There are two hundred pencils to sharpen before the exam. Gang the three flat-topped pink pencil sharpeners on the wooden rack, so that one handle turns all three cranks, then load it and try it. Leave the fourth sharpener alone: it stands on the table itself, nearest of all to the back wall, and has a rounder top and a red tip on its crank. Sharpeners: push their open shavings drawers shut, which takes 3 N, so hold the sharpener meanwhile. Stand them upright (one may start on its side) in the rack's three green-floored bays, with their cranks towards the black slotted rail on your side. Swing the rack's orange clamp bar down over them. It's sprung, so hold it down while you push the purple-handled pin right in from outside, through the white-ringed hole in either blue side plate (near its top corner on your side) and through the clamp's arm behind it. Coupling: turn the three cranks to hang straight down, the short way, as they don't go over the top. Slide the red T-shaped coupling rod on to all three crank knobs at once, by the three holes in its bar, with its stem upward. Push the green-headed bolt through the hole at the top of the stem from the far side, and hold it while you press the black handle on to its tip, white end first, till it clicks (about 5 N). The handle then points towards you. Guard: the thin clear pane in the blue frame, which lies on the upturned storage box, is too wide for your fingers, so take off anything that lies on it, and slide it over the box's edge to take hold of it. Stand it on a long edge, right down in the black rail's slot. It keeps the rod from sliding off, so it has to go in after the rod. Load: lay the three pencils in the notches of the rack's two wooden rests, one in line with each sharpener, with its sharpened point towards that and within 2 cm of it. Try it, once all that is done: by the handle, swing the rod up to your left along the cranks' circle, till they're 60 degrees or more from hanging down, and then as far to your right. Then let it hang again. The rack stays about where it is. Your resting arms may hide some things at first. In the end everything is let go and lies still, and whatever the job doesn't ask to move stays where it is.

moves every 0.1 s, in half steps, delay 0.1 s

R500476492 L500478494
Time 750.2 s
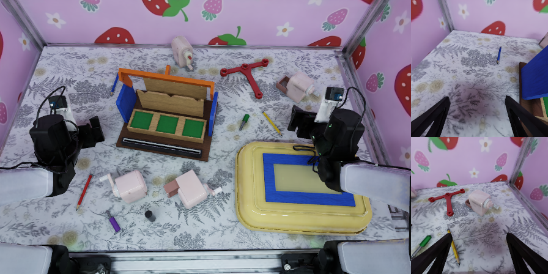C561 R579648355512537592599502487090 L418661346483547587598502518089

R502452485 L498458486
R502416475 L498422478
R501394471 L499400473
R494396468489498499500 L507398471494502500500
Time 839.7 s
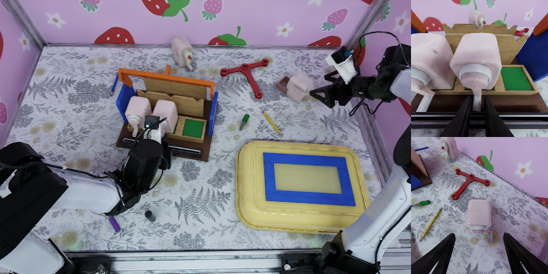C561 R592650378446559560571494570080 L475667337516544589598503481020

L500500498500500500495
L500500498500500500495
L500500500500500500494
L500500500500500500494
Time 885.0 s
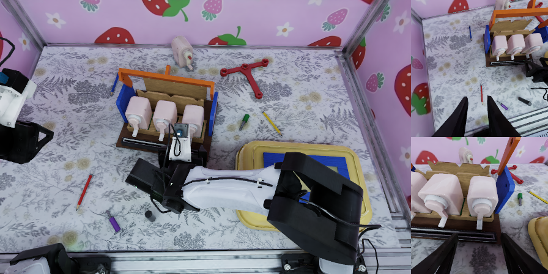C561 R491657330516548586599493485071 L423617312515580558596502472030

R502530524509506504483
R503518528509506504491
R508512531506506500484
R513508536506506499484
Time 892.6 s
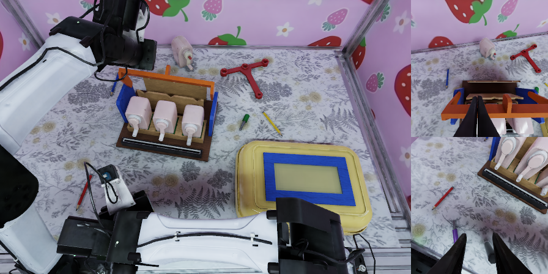C561 R458651290479575563591492540043 L467624373512574566598502480000

R464518441480474493495
R468516446482476494500
R475516451484480496500
R480512455486482495500
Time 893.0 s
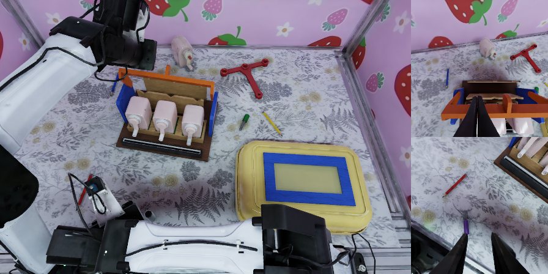C561 R453655284475580554586493550039 L467624373512574566598502480000

R482508461489484497500
R481504466489486499500
R484504469489486499500
R484504469489486499500
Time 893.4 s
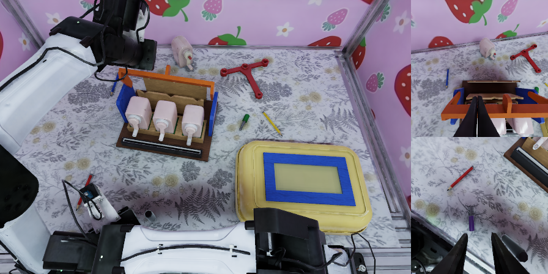C561 R451657280474582550584493554039 L467624373512574566598502480000

R483504467491486498500
R484502471492488500500
R487498474494490500500
R490496478494492500500
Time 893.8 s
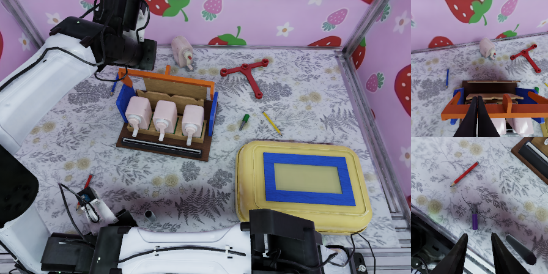C561 R450658279473584548582494557039 L467624373512574566598502480000

R491494480494494501500
R493496481496494499500
R493496481496494499500
R496496484496494499500
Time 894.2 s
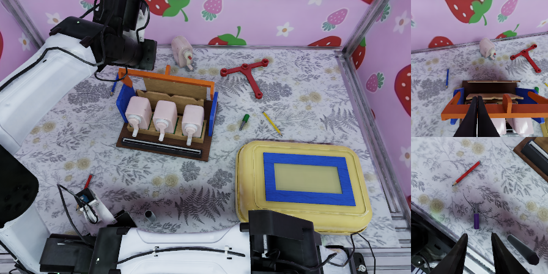C561 R449658277472584546581495558039 L467624373512574566598502480000

R499498490
R503500495
hold
hold
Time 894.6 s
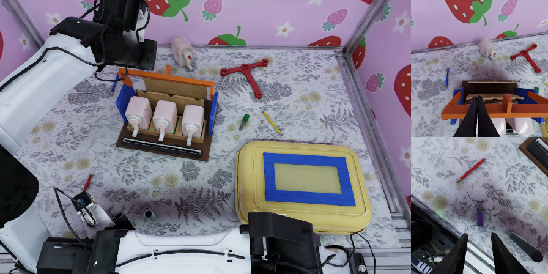C561 R449658276472585544580495560039 L467624373512574566598502480000

hold
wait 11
R497506503508500506500
R497516503516498513500
R496530507523496519500
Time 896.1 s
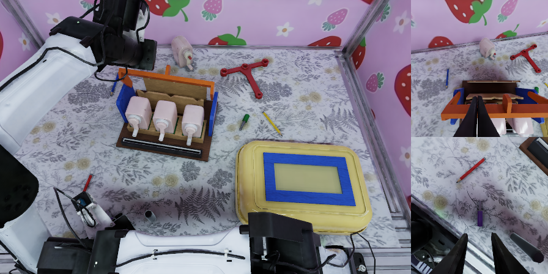C561 R449660276471584546580495560039 L467624373512574566598502480000

R490528511529496526500
R474508519526496530500
R463490524522500531500
R461478524518500529500
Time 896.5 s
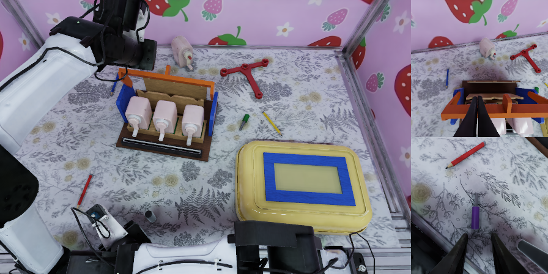C561 R451670275467579552578491562039 L467624373512574566598502480000

R469484522512502522500
R482496519507502513500
R490506519506502507500
R495514520505504503500
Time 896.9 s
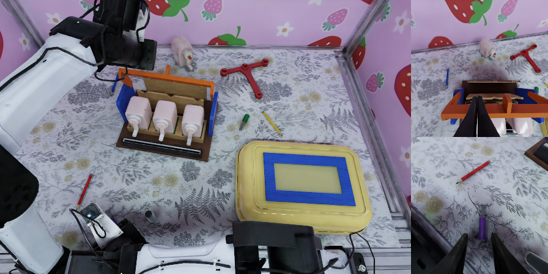C561 R447668276459573555578496563039 L467624373512574566598502480000

R499518519
R501524518
R499528519
R501524518
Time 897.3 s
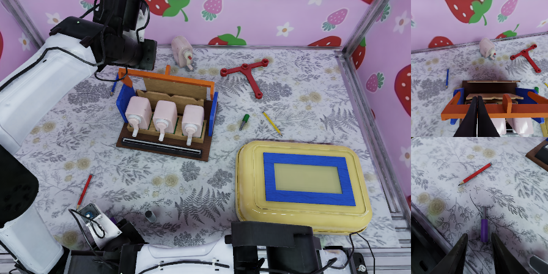C561 R446668276458573555577497563039 L467624373512574566598502480000

R501520518
R501514518
R501512518
R501514518
R501514518
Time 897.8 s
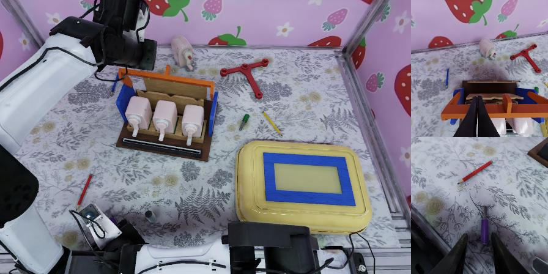C561 R446669276459573555577496563039 L467624373512574566598502480000

R502512516
R503508512
R501502506
hold
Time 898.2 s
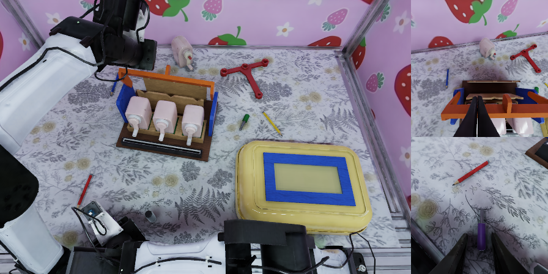C561 R446671279460572556578496562039 L467624373512574566598502480000

hold
R503502497
R504502499
R504504499
R503504497
R503502497
R502502500
R501498498500498500462
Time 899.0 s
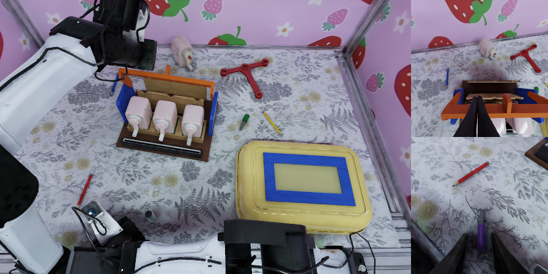C561 R446671279459572557579496562039 L467624373512574566598502480000

R501496498500498500462
R500496498500498500485
R500496498498500500490
R500496498498500500490
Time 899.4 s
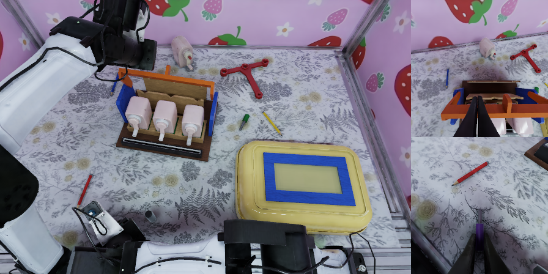C561 R446671279460571557578495562012 L467624373512574566598502480000

R500496498498500500490
R500496498
R500496498
R500496498
R500496498
R500496498
R500496498
R500496498
R500496498
R500496498
R500496498
R500496498
R500496498
R500496498
R499478496
R501462496
R508434492
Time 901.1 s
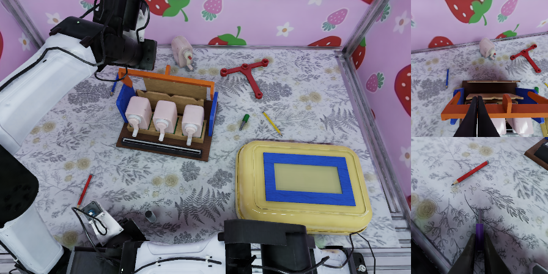C561 R446671279461572556578494562012 L467624373512574566598502480000

R514408488
R506408492502500510490
R518408498503500512490
R535420499504500507490
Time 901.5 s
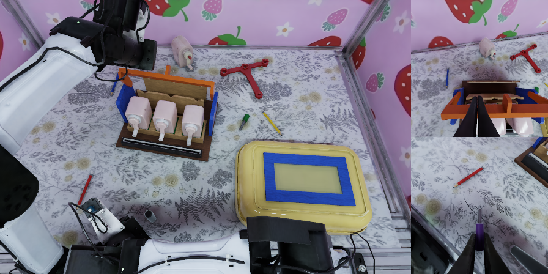C561 R450660278461573556578495562012 L467624373512574566598502480000

R548434500
R558442510504492501490
R565448519505486503490
R568454524504482501490
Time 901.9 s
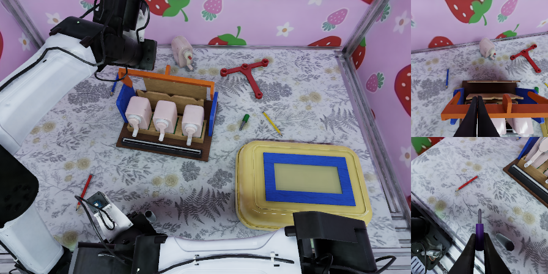C561 R458651278460573555577495563012 L467624373512574566598502480000

R560450534505478505490
R553448538504472507490
R553452536506468507490
R551456537506466507490 L500508498
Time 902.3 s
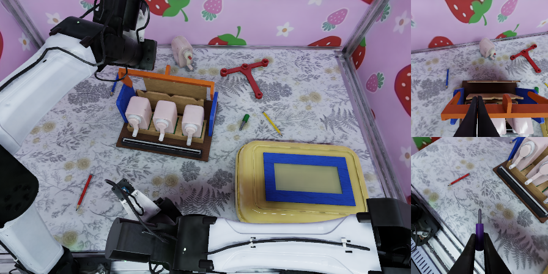C561 R472645283456574550571495570012 L467624373512574566598502480000

R549458537506464509490 L498518499
R548462535506464507490 L497526497
R547466538506464507490 L495536489
R547468538506462507490 L494536485
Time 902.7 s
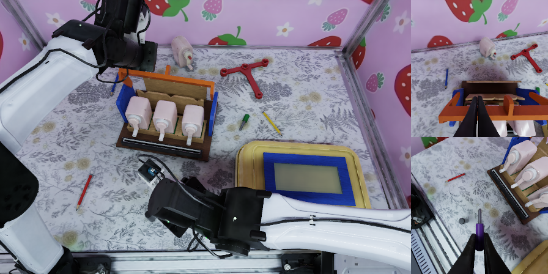C561 R484639290449574544562496578012 L467626373512574566598502480000

R551474537507462504490 L494528485
R553480538507462502490 L493510481
R553484536507460502490 L493506473
R555488538506460500490 L491512463
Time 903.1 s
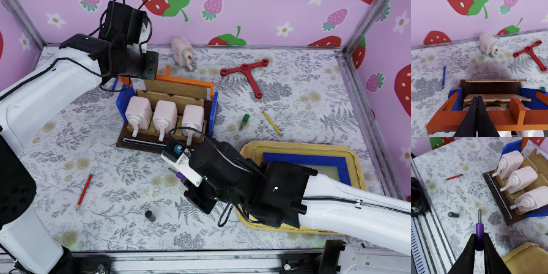C561 R496633300443573538552496585012 L467632371513573567598501480000

R553492538504458501490 L490516461
R551494539504456501490 L489520457
R549492539505456503490 L489524457494498501500
R542490545507456504490 L489528457493498504500
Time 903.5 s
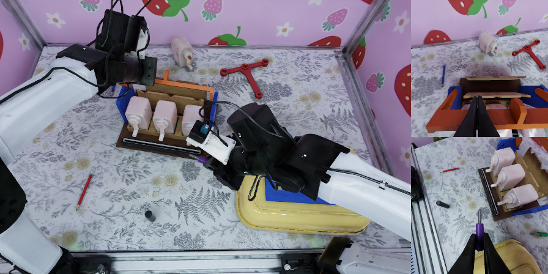C561 R507634308441574531543497590012 L467633369514572568598501479000

R536490551508456506490 L489530457493498504500
R534498553508458506490 L489530457493498504500
R533506556505464505490 L487532458494498501500
R529510559507470504490 L486530460494498501500
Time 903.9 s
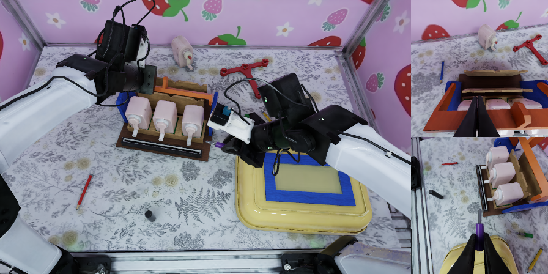C561 R518634319437574522530497595012 L466636364514573567598501479000

R526514561508474506490 L486528462
R523522564508478506490 L488528468
R518530570506482507490 L488528470
R513532569506486507490 L491530471
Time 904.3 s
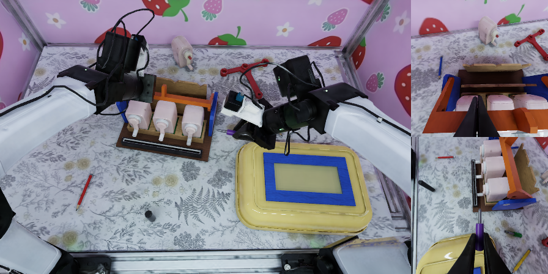C561 R524637328436574519525497597012 L466640361514573567598501479000

R504532565506488507490 L491532471
R498530556508488506490 L489532474495496503500
R492524550508490506490 L489530474495496503500
R491520546510492506490 L490526476495496503500
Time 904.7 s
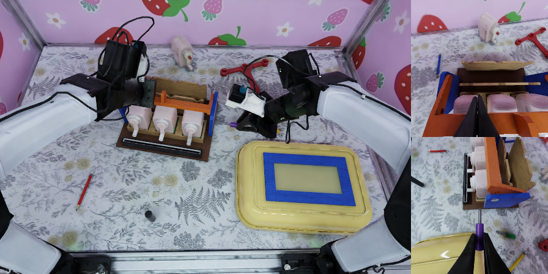C561 R527643337435574516522498598012 L466643360514573567598501479000

R492516541510494506490 L488524476
R493514537508494506490 L488522476
R493508531508494506490 L488520478
R493508529508494506490 L488518478495498503500
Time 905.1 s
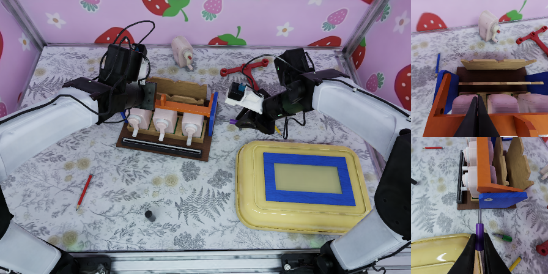C561 R527646341435574516521497598012 L466644360513573567598501479000

R492510527508494506490 L488518478494498501500
R491512529506496507490 L488520478495498503500
R493514529506496507490 L488522476495498503500
R492512527506496507490 L488520476495498503500
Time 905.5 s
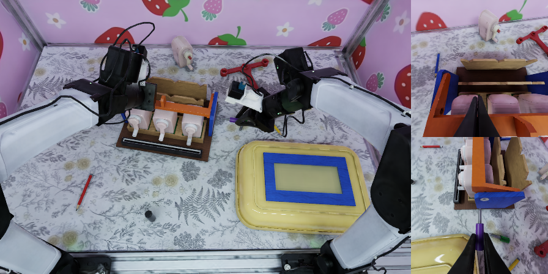C561 R527647343435574516521496598012 L466645360514572568598501479000

R491506523506496507490 L488518478495498503500
R491504521506496507490 L488514478495498503500
R490502517506496507490 L488514478495498503500
R492504517505496505490 L488514478493498504500
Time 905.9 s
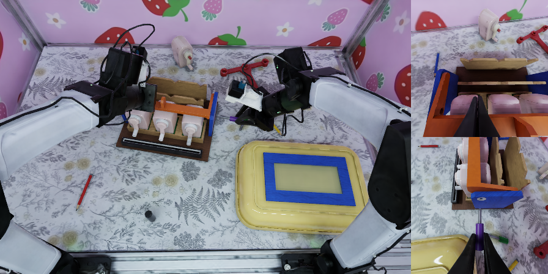C561 R527648344435574517521496598012 L466646360514572568598501479000

R491504515505496505490 L488514478493498504500
R491504515505496505490 L489512480493498504500
R493504512503496505490 L491510482495498503500
R496502507 L492508485494498501500
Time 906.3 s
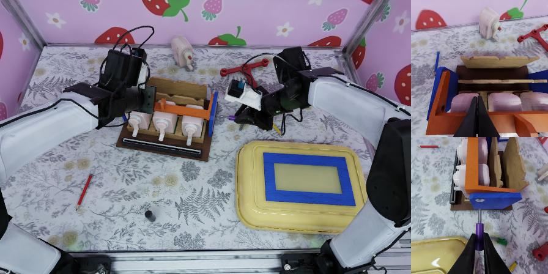C561 R527648345434573517520496598012 L465646359513572568598501480000

R497498505 L495508489
L496510493
L497510495
L497510495
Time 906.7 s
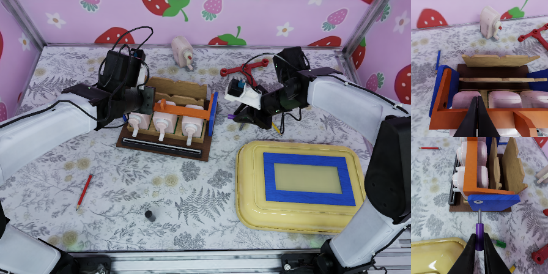C561 R527648346432572517519495598012 L465646358513573568598501480000

L499510494
L497510495
L499508496
L499508496
L499508496
L499508496
L499508496
L499506496
L499506496
L499506496
L499506496
L499506496
R498500499 L497510497
R493500498500500498490 L497512497
R487500497 L497514495
R485502498501498496490 L499516494
R485502498 L499516494
R487504497 L499516494
R491506498 L499516494
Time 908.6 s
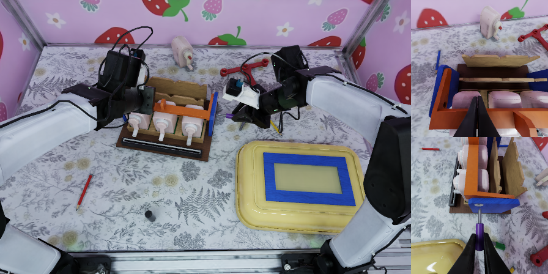C561 R525647346432571517517493598012 L465646358513573568598501480000

R492508500 L497516495
R489508499 L497516495
R489508499 L497516495
R492508500 L499516494
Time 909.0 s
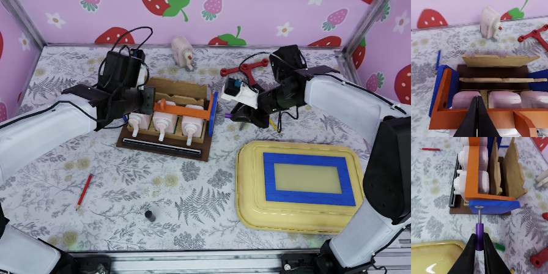C561 R524647346432571517517494598012 L465646358513572568598501480000

R494508501 L499516494
R496508501 L499516494
R496508499 L497516495
R496508499 L497516495
R496506499 L499516494
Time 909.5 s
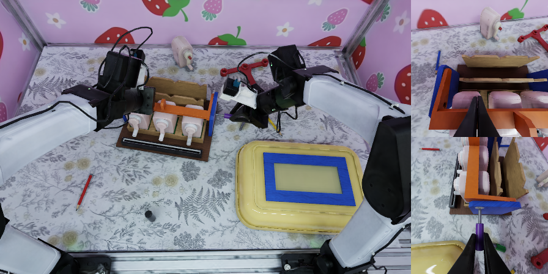C561 R524647346433572517518494598012 L465646358513572568598501480000

R498504500 L499516494
L499516494
L497516495
L499516494
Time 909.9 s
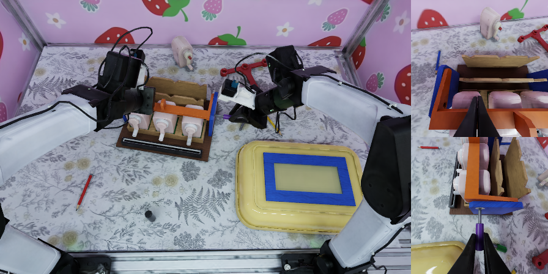C561 R523648346433573517518494598012 L465646358513572568598501480000

L499516494
L499516494
L497516495
L497518495
R498500499498500499490 L499522494
L498524492
L498526492
L496526491495500503500
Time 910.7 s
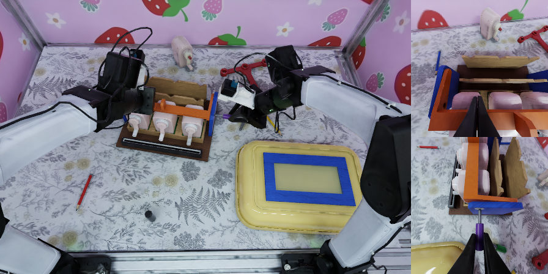C561 R523648346434573517518494598012 L465646358513571569598501481000

L496526491493500504500
L496524491493500504500
L496524491493500504500
L496524491493502504500
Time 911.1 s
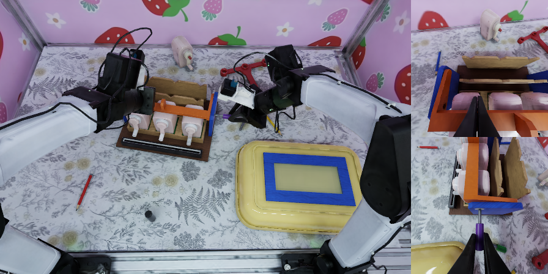C561 R523648346434573516518494598012 L465646358513571569598501481000

L498524490493502504500
L498524490493502504500
L497524488493502504500
L496524491493500504500
L498524490493500504500
L498524490493502504500
L496524491493502504500
L496524491493502504500
L497528488493502504500
R500500500500500498490 L499532488493502504500
L497534488493502504500
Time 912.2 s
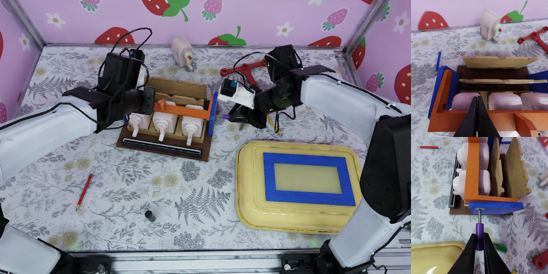C561 R523648346434573516518495598012 L465646358513570570598501481000

L495536487491500504500
L497534486489502505500
L496534484489502505500
L496534484489502505500
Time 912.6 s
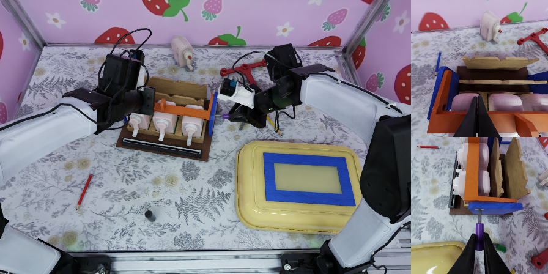C561 R523648346435574516518494598012 L465646359513570570598501481000

L496534484489502505500
L496534484489502505500
L494534485489502505500
L496534484489502505500
L496534484489502505500
L496534484489502505500
L496534484489502505500
L496534484489502505500
L496534484489502505500
L496534484489502505500
R498500500501500498490 L496538484489502505500
L496542484489502505500
R498500500501500496490 L496544483489502505500
L496546483489502505500
L495544481487502505500
L495544481485502506500
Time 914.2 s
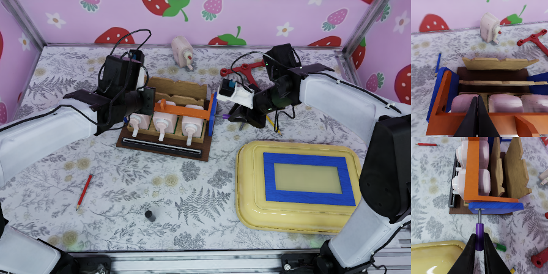C561 R523648346436575516518494598012 L465647359513569572598501481000

L495544481485502506500
L495544481485502506500
L495544481485502506500
L495544481485502506500
L495544481485502506500
L495544481485502506500
L495544481485502506500
L495544481485502506500
L495544481485502506500
L495544481485502506500
L495544481485502506500
L500500500500500500500
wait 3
R496496501 L500504498
R492494500500498498490 L500506498
R490496502 L500506498
R491498506 L500506498
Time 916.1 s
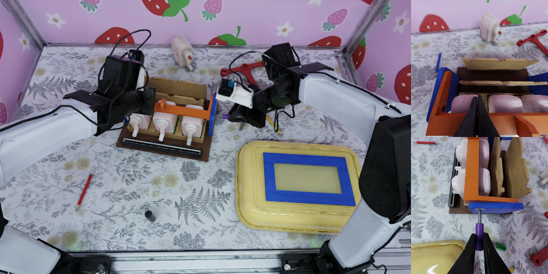C561 R523648346437576516518494598012 L465647359513568572598500481000

R489502507 L500506498
R487504507 L500506498
R485506506 L500506498
R484508502 L500506498
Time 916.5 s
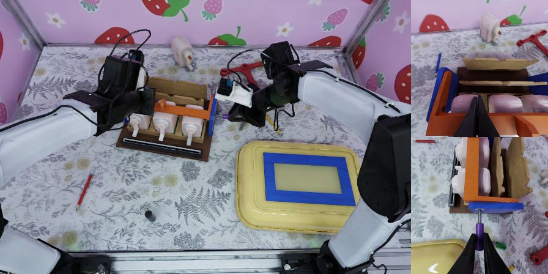C561 R523648346438577515518495598012 L465647359514568572598500481000

R484506500 L500506498
R481504497 L500506498
R479502499 L500506498
R478498502 L500506498
R472500503 L500506498
R467502506503498503490 L500506498
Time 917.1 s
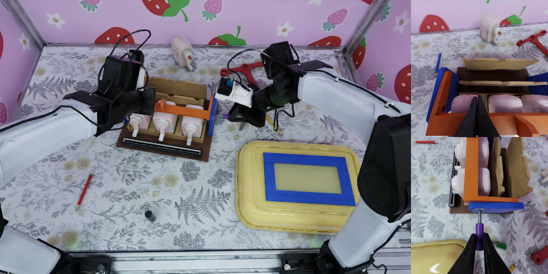C561 R523648346439577515519495598012 L465647359514568572598500481000

R468504506503496505490 L500506498
R463502507505496505490 L500506498
R457502509506494507490 L500506498
R457504509506494507490 L500506498
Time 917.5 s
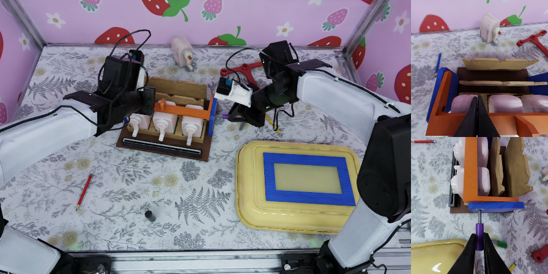C561 R522647346440579515520496598012 L465647359514568572598500481000

R453504510506494509490 L500506498
R449504511507492511490 L500506498
R449504511507492511490 L500506498
R450504513509490510490 L500506498
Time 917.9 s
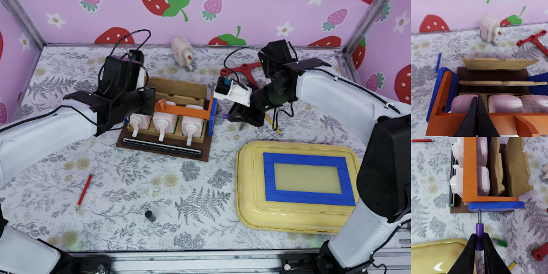C561 R522647346442580516522497598012 L465647359514568572598500481000

R450504513509490512490 L500506498
R450506513509490512490 L500506498
R450506513510490514490 L500506498
R450506513510490514490 L500506498
R450506513510490514490 L500506498
R450506513510490514490 L500506498
R450506513510490514490 L500506498
R450506513510490514490 L500506498
R450506513510490514490 L500506498
R450506513510490514490 L500506498
R450506513510490514490 L500506498
R500500500500500500490 L500500500
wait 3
R494500501504494507490
R491500504509488512490
R489502507509490512490
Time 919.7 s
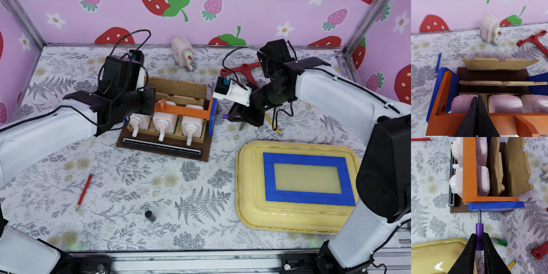C561 R522647346443580516522497598012 L465647359514568572598500481000

R488502509507490513490
R486506510505492513490
R484510510505492511490
R483512506505494511490
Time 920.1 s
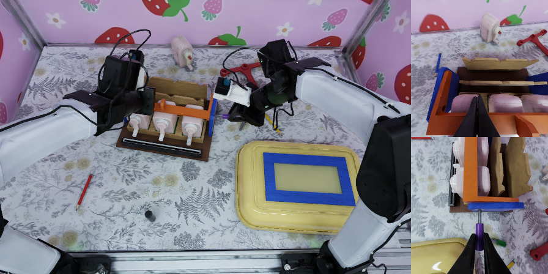C561 R522647346442580516520495598012 L465647359513569572598501481000

R480514503505494511490
R479512499505494511490
R476508496505494511490
R475504498504494509490
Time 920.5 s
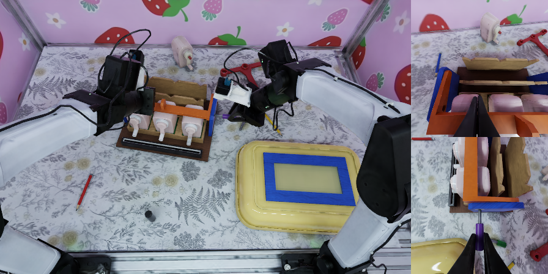C561 R522647346441579516520495598012 L465647359513569571598501481000

R473500501504494509490
R470502504504494509490
R465504507504494509490
R465506507502494510490
R459504508504494509490
R453504510504492509490
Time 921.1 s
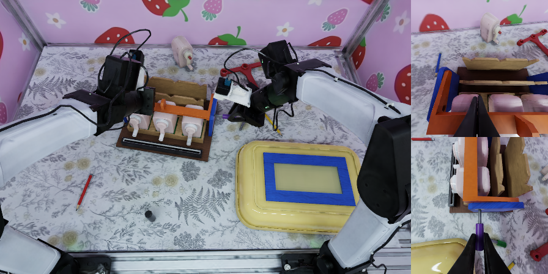C561 R522647346441579516520495598012 L465647359513569571598501481000

R453504510504492509490
R451506510505492511490
R447506511507492513490
R447506511507492513490
